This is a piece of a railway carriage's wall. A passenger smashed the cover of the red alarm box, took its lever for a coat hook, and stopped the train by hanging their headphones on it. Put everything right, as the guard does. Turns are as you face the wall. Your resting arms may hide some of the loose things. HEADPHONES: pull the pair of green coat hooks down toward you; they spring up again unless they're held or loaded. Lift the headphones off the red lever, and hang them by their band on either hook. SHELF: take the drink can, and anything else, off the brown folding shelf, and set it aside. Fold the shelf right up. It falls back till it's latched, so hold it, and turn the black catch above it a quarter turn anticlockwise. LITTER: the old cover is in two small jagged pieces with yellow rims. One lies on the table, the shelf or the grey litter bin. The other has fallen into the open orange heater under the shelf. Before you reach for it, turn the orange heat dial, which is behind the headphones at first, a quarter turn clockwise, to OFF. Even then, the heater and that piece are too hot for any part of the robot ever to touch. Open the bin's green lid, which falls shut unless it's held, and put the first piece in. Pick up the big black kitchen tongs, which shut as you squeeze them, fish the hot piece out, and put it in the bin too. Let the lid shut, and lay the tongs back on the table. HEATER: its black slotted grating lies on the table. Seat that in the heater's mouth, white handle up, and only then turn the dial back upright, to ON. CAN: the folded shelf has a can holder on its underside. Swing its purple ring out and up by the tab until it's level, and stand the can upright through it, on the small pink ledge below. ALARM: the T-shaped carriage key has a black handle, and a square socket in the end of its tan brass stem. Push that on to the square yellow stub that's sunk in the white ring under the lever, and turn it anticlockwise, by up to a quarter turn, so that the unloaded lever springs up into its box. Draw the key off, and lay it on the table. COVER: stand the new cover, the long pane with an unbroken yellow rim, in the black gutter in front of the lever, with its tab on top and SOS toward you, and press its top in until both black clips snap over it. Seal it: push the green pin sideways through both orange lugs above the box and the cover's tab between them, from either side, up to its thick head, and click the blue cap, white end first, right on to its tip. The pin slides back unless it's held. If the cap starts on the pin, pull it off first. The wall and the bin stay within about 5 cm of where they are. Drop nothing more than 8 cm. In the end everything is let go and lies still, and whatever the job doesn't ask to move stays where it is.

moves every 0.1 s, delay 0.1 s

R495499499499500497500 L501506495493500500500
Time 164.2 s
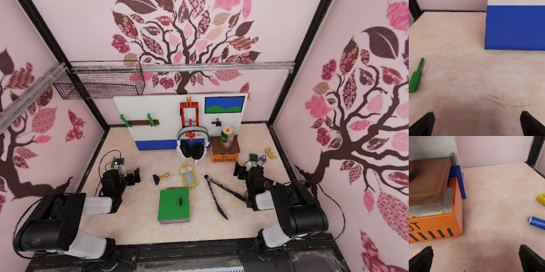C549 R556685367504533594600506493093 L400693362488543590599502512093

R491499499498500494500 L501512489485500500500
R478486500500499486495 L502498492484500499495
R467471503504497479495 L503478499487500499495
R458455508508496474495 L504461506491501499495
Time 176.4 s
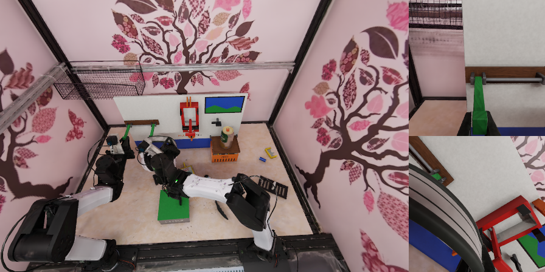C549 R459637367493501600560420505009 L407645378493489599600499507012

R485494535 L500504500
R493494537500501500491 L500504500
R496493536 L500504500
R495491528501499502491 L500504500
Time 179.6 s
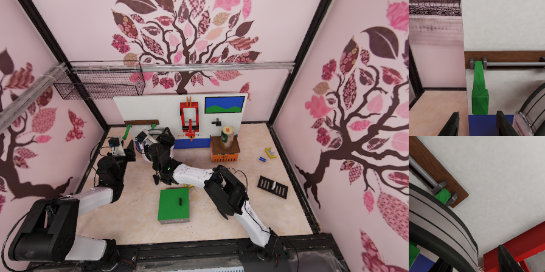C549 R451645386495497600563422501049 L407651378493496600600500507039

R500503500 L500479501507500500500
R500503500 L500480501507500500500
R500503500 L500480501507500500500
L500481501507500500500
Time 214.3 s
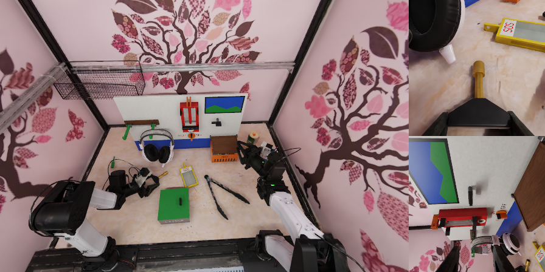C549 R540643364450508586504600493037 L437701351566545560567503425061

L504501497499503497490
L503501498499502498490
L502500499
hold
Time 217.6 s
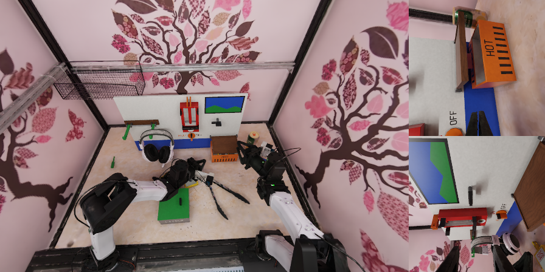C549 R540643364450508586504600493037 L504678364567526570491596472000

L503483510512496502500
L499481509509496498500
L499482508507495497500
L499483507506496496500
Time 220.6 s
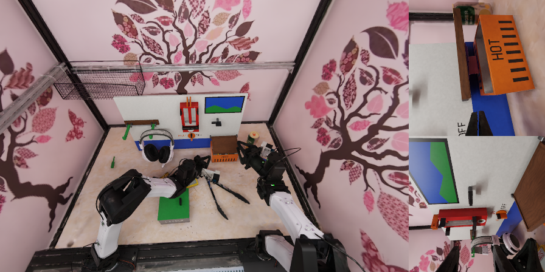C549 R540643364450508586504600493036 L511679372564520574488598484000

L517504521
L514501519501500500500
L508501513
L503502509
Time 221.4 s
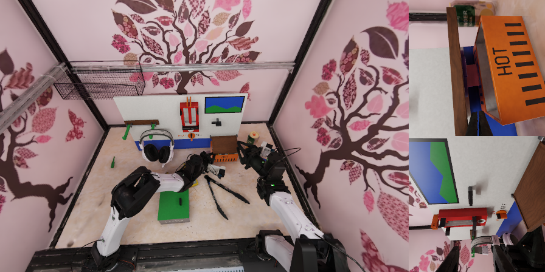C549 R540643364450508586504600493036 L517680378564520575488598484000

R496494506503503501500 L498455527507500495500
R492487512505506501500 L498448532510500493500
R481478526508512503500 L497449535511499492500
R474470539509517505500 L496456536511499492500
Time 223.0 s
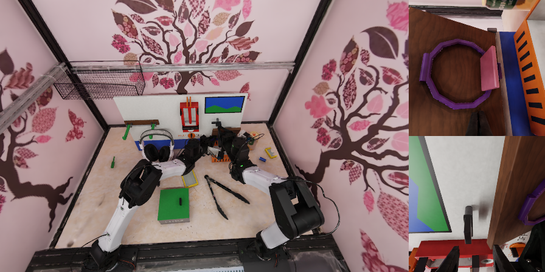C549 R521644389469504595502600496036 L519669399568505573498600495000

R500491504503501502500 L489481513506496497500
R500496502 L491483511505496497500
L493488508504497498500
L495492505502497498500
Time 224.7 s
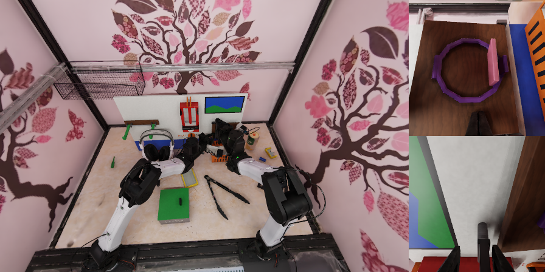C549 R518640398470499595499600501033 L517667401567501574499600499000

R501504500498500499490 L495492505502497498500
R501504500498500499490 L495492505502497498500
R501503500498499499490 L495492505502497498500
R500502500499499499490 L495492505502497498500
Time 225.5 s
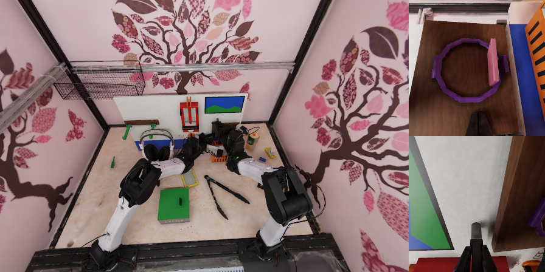C549 R518642398470502595500600498012 L517667401567501574499600499000

R499498499501499500495 L495492505502497498500
R499506499497499494505 L495492505502497498500
R499514499494500487500 L495492505502497498500
R500518498493499472500 L495492505502497498500
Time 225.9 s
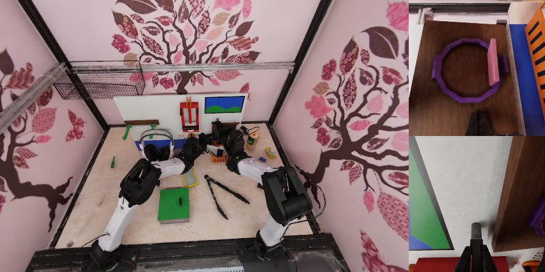C549 R518642398470502595501600498012 L517667401567501574499600499000

R501522498491499459500 L495492505502497498500
R503521497492499448500 L495492505502497498500
R503520497493499442500 L495492505502497498500
R504518497496500438500 L495492505502497498500
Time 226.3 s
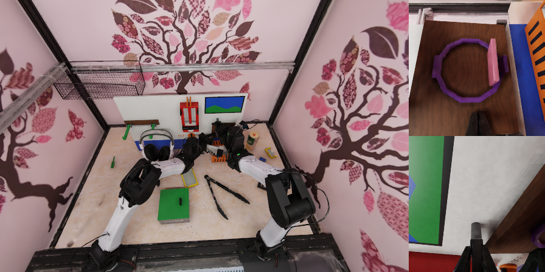C549 R518642398471512595535594499012 L517667401567501574499600499000

R505515497497500437500 L495492505502497498500
R505512498499501436500 L495492505502497498500
R505508498500501436500 L495492505502497498500
R505505499501501438500 L495492505502497498500
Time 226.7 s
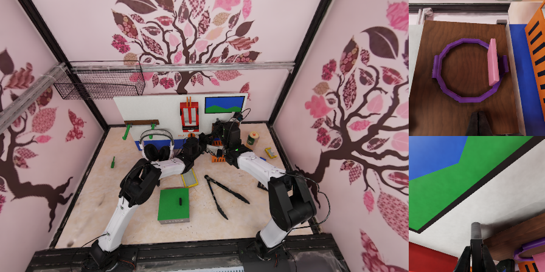C549 R518642398481523595580560501012 L517667401567501574499600499000

R504502499502501440500 L495492505502497498500
R503500500502501452500 L496492505502497498500
R502498500502501463500 L495492505502497498500
R502498500501501476500 L495492505502497498500
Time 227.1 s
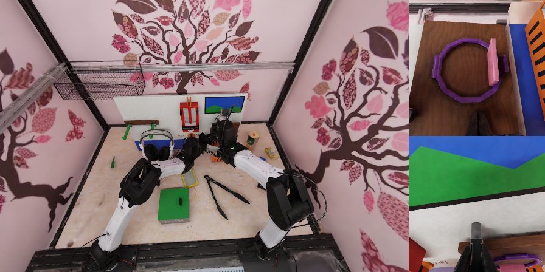C549 R518642398493526596599513504012 L517667401567501574499600499000

R502498500501501486500 L495492505502497498500
R502498500501501492500 L495492505502497498500
R502498500500501495500 L495492505502497498500
R501498500500501496500 L495492505502497498500
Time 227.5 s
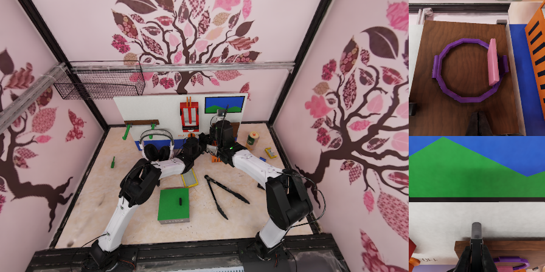C549 R518643398495526596600500505012 L517667401567501574499600499000

R501498500500502497500 L495492505502497498500
R501498500500502497500 L495492505502497498500
R501498500501502497500 L495492505502497498500
R501498500 L495492505502497498500
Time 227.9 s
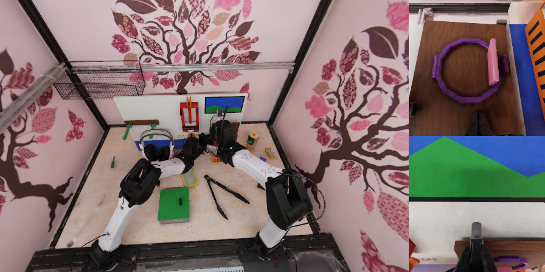C549 R518643398496526596600499505012 L517667401567501574499600499000

R502498500 L495492505502497498500
R501498500 L495492505502497498500
R501498500 L495492505502497498500
R501498500 L495492505502497498500
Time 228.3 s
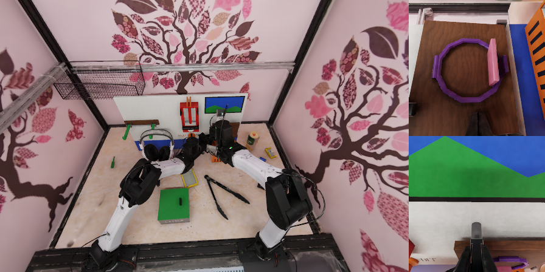C549 R518643398497526596600498504012 L517667401567501574499600499000

R501498500 L495492505502497498500
R502498500 L495492505502497498500
R501498500 L495492505502497498500
R501498500 L495492505502497498500
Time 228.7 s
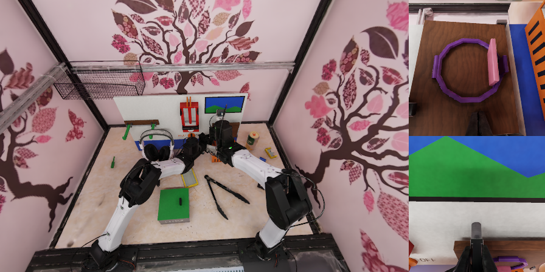C549 R518643398497526596600497504012 L517667401567501574499600499000

R501498500 L495492505502497498500
R501498500 L495492505502497498500
R501498500 L495492505502497498500
R501498500 L495492505502497498500
L495492505502497498500
R500497500501499506500 L495492506502497498500
R499495501502499511500 L495492508502497498500
R499492501502498525500 L495492509502497498500
R498489501503497539500 L495492511502497498500
R495487501504495555500 L494492511501497498500
R495483501505494565500 L493493510501496499500
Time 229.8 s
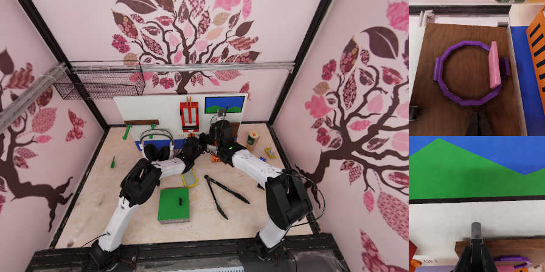C549 R518642398496526596600503503012 L518666401568500573500600500000

R495482501505494571500 L491494510501495499500
R495480500505494573500 L491494510501495499500
R495482500503494571500 L491494511501495499500
R496485499502494569500 L491494511500495499500
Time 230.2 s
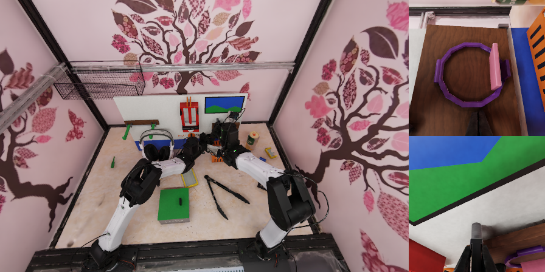C549 R518642398484521596587549504012 L518666401569500572500600500000

R497491499499495557500 L491494510500495499500
R497498499497496546500 L491494510500495499500
R498498499497496533500 L491494511500495499500
R498498499497497525500 L491494511500495499500
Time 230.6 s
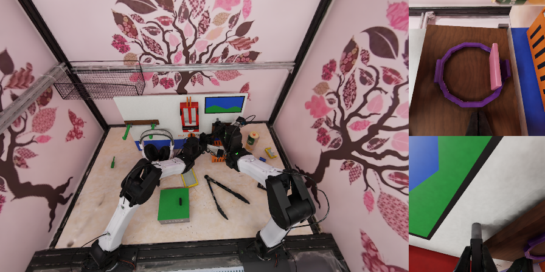C549 R518642398476513596555583502012 L519666401569500572500600500000

R498498499498497520500 L491494510500495499500
R498498499498497518500 L491494510500495499500
R498505499496497510500 L491494510500495499500
R499511498493497504500 L491494510500495499500
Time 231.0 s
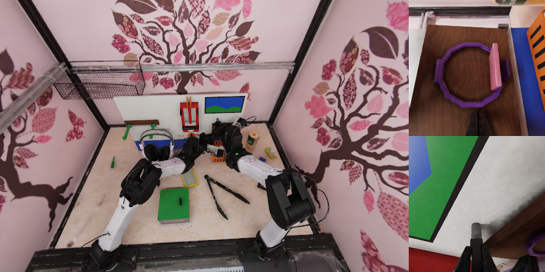C549 R518642398476513596550587501012 L519666401569500572500600500000

R500514497493497489500 L491494511500495499500
R500517497492498475500 L491494511500495499500
R501515497492498462500 L491494511500495499500
R501514497492499454500 L491494510500495499500
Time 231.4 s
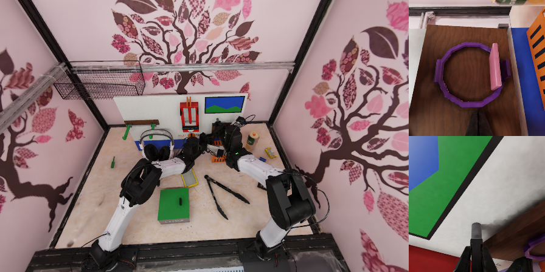C549 R518642398477515596562579502012 L519666401569500572500600500000

R502511497494500450500 L491494510500495499500
R503508498495500449500 L491494511500495499500
R504505499497501451500 L491494510500495499500
R503502499498501453500 L491494510500495499500
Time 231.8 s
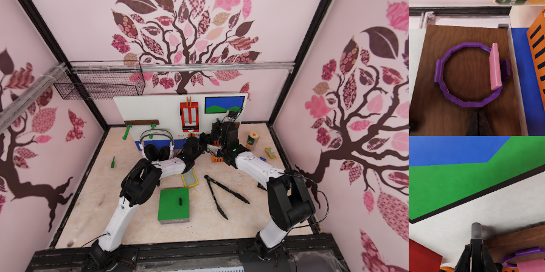C549 R518642398487523596593538503012 L519666401569500572500600500000

R503500500499501464500 L491494510500495499500
R502499500499501474500 L491494511500495499500
R501499500499501486500 L491494510500495499500
R501499500499501495500 L491494510500495499500
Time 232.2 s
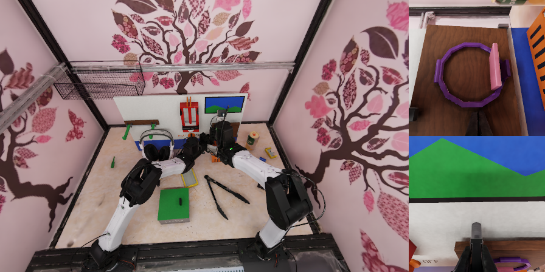C549 R518643398496525597600500504012 L519666401569500572500600500000

L491494511500495499500
L491494511500495499500
L491494510500495499500
L491494510500495499500
L491494510500495499500
L491494511500495499500
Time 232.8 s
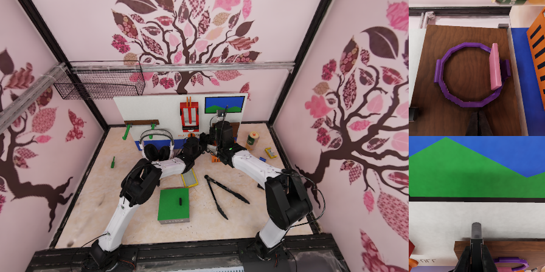C549 R518643398496525597600498504012 L519666401569500572500600500000

L491494511500495499500
L491494511500495499500
L491494510500495499500
L491494511500495499500
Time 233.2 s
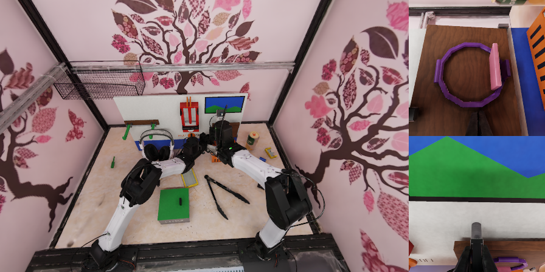C549 R518643398497525597600497504012 L519666401569500572500600500000

R501499500500500500522 L491494511500495499500
R501499500500500500522 L491494510500495499500
R499501499499500503514 L491494510500495499500
R497507498498498506500 L491494511500495499500
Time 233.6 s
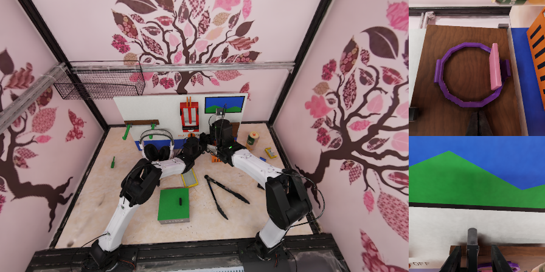C549 R519640399500524597600491502033 L519666401569500572500600500000

R496508498498498506500 L491494511500495499500
R496507498498498506500 L491494510500495499500
R496508492497498505500 L487488503503495497500
R498508486496499503500 L484482495505495495500
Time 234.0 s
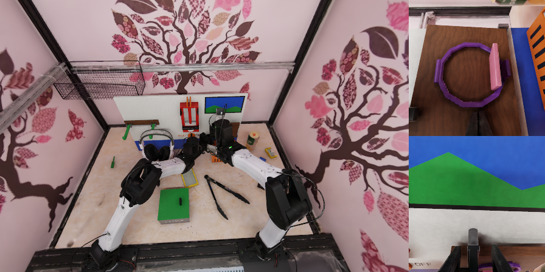C549 R518640399499524597600493502033 L519666401569500572500600500000

R500504474496499501500 L476482479505495495500
R499501464497499500500 L471483464503496496500
R499498466 L471481451501498498500
R500498473499500500500 L478478444500502499500
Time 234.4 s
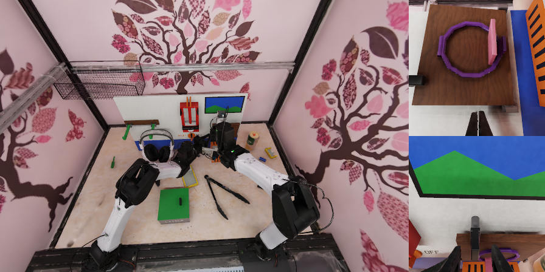C549 R518639391496525597600496505033 L509666398563496578502600504000

R502504486 L480485442498504501514
R502513493497502499500 L481496442495505503506
R502515497496502498500 L477511449483502506505
R501515497496501498500 L472521455471500508500
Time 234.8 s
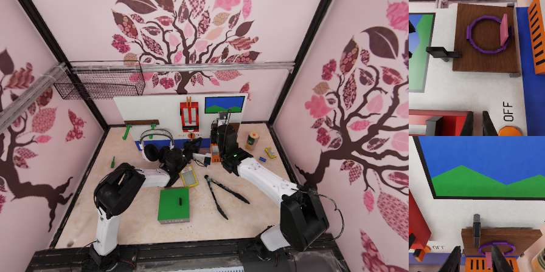C549 R518635387496522597600498505033 L497660384561496579502600504006

R501515497496501498500 L470514463465497506509
R501514497496501498500 L470511466463495503507
R501512498497501498500 L467512470463494502510
R500507499 L465518471462493501506
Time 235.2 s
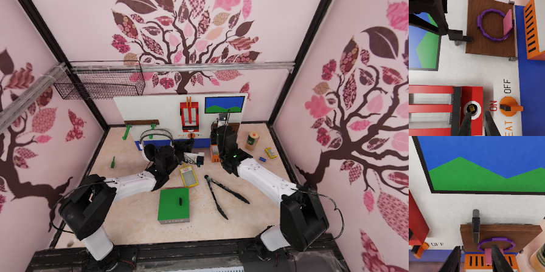C549 R518637387497524597600497504033 L489652378557507582504599488012

R494498501505501502500 L466519470462493501507
R488490503511501505500 L467513469463492499500
R476497503516501508500 L467508466464491497506
R468504504519501510500 L465509463463489496500
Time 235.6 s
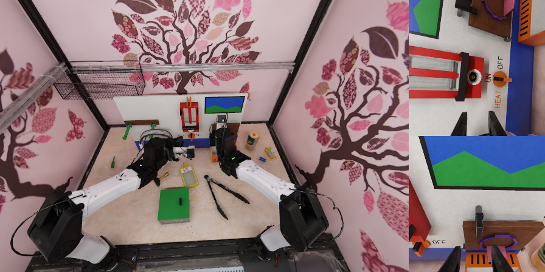C549 R516638385497522598600498504033 L475646374547527584514592463021

R462518503517501509500 L462514459462487495506
R462522502516502508500 L460518456461486495500
R463520501517503509500 L459519453462484494506
R465519500517503509500 L458518451462482492500
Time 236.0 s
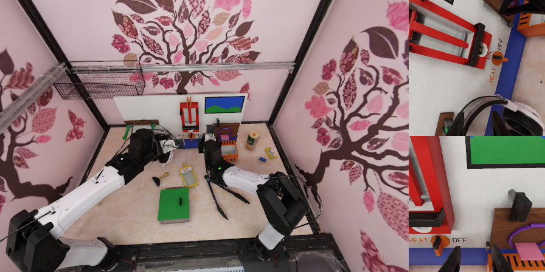C549 R503650385495512599600502505033 L462639370537542583530579446028

R464526499515503507500 L463517453466483491505
R463533499513503504500 L466517455469483491500
R467536509508502499500 L473522457472486492500
R470534521505502496500 L477524459473488494500
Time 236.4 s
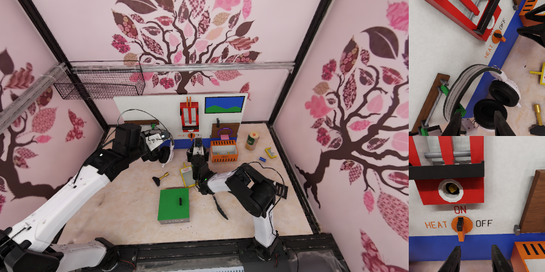C549 R489666383494505600600503505033 L449635363527555579551562440034

R482510529505502498500 L475528454471487495500
R491496529506502500500 L472530450469485495500
R499490520505501501500 L468533443467481493500
R502492514504501501500 L466535438465477492500
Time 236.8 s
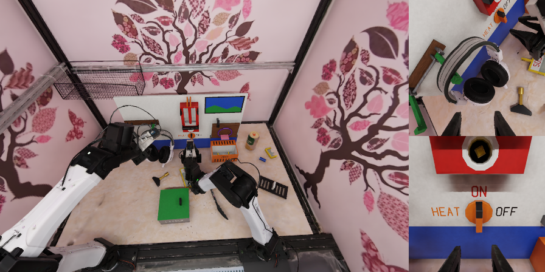C549 R482673388496503600600500504033 L440637358518566573566547441034

R500497508 L467537436465474491500
R498498506 L469539435466473490500
R498498506 L471543435467472490500
R497498506 L473546434468471490500
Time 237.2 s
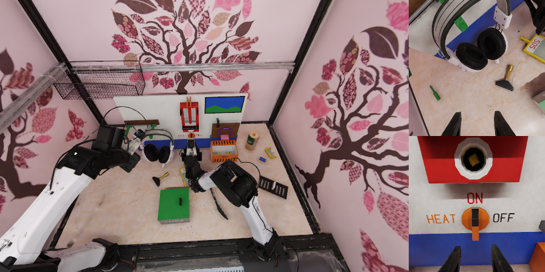C549 R483672390497502600600501503033 L428642348507579561585528455034

R498498505 L476554432467471490500
R499498504 L478558431466471490500
R500498502 L481560431467471491500
R499498501 L483559432468471491500
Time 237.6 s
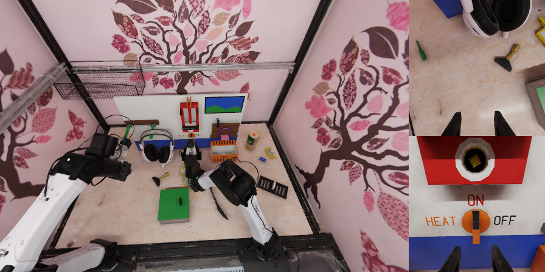C549 R483672391497500600600501503033 L418652336498589547597512481034

L490550439472477492500
L494541447476482493500
L501528457481490494500
L504521461483495495500
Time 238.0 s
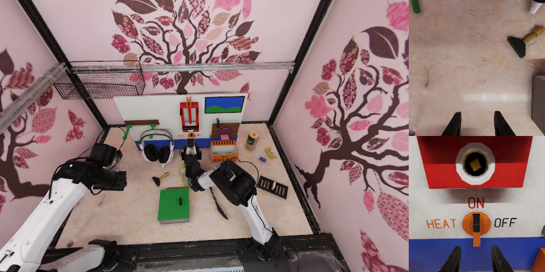C549 R483671391497499600600501503033 L412663328495594533600504505034

L506517464484499496500
L507517465485501497500
L507517465485502498500
L506517465484502498500
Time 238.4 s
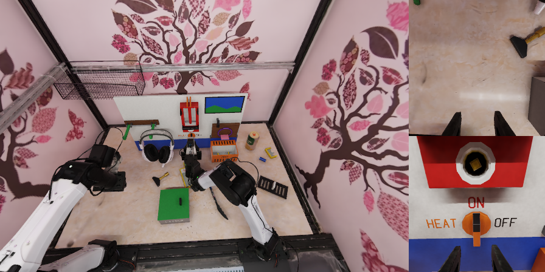C549 R483672391496499600600501504033 L412664327495595532600502509034

L505514468485502499500
L504510474488502499500
L502507479491501500500
L500505485493500500500
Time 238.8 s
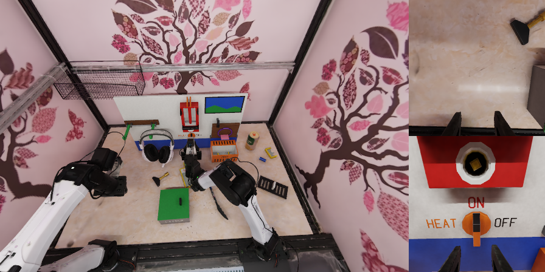C549 R483672391496499600600501504033 L413667321498597524600500508034

L499502491496500501500
L499501496
hold
hold
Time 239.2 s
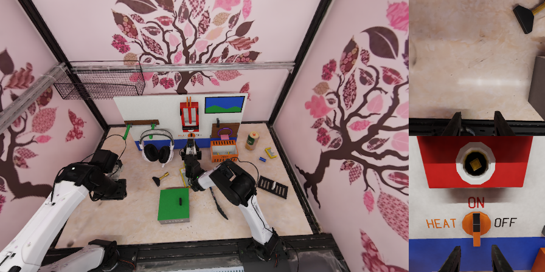C549 R483672391496499600600501504033 L414668318498598519600501508034

hold
hold
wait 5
R500503505499500499500
R499505511498500498500
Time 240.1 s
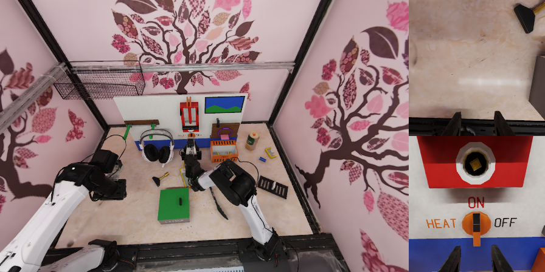C549 R483671391496499600600501504033 L413668318497598519600501508034

R499505516498499498500
R500505517
R501505515
R499504512
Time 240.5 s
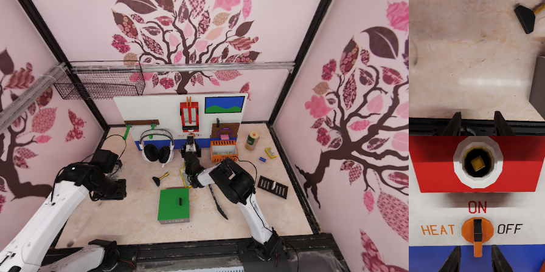C549 R482672396497500600600500503033 L413668318497598519600501508034

R498504508
R499502508
R500500508500500500500
R501499509
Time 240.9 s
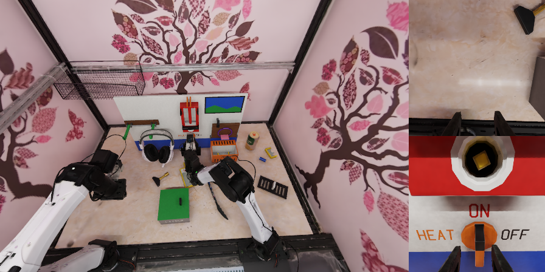C549 R482672399496501600600500504033 L413668318497598520600501508034

R501499509
R501500506
R501501503
R501502502500500500495
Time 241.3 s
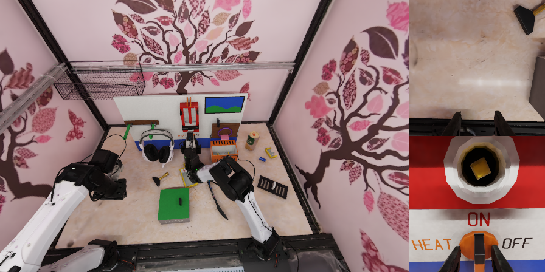C549 R482671401497500600600500503033 L413668318497598520600501508034

R500502501500500500495
R500502501500500500490
R501500501500500500490
R501499501501500500490
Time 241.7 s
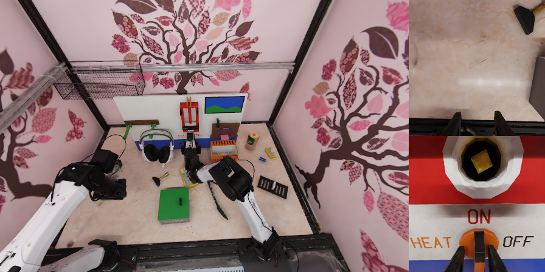C549 R482672401496500600600500504026 L413668318497598520600501508034

R500499501501500500490
R500499501501500500491
R500498500501500501493
R499498499501499501495
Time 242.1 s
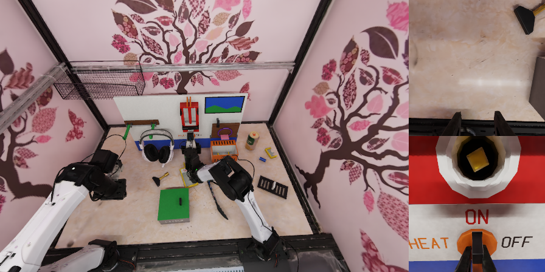C549 R482673401497500600600500503010 L413668318497598520600501508034

R498498499501499501495
R498498499501499501495
R498498499501499501495
R498498499501499506505
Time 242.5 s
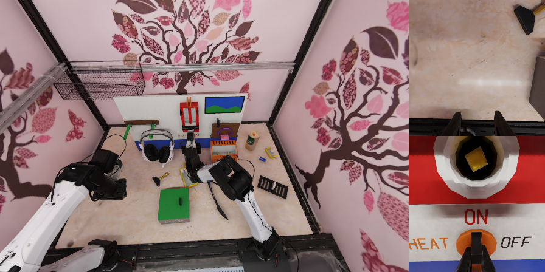C549 R482673401497500600600500503009 L413668318497598520600501508034

R498498499500499512500
R498498499500499529500
R498498499500498544500
R498498499500498560500
